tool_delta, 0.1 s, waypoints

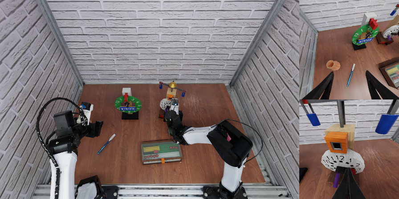R 133 768 539, 6 29 96, 100 1 -7, 0. L -268 657 381, 17 63 76, 98 -2 -21, 73. Camera 896, 0 79 62, 100 0 0

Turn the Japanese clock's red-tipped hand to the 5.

R497502505501501499500 L499501500501500500499
